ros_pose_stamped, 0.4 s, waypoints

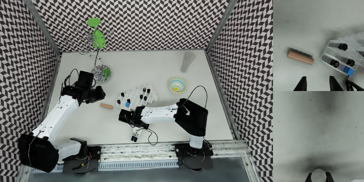R 173 -27 17, 35 -11 -93, 38 92 3, 16. L 274 192 158, 42 -30 -86, 14 -91 38, 31. Camera -155 16 933, 50 -2 -86, -3 -100 0
right_pose: {position: {x: 0.1726, y: -0.0273, z: 0.0172}, orientation: {x: 0.193, y: 0.963, z: -0.021, w: 0.188}}
right_gripper: {position: 0.0160}
left_pose: {position: {x: 0.2738, y: 0.1923, z: 0.1582}, orientation: {x: 0.958, y: 0.107, z: 0.197, w: 0.178}}
left_gripper: {position: 0.0312}

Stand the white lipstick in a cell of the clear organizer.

right_pose: {position: {x: 0.1868, y: -0.0272, z: 0.0719}, orientation: {x: 0.372, y: 0.896, z: 0.176, w: 0.167}}
right_gripper: {position: 0.0018}
left_pose: {position: {x: 0.2768, y: 0.1986, z: 0.1093}, orientation: {x: 0.886, y: 0.415, z: 0.010, w: 0.208}}
left_gripper: {position: 0.0386}
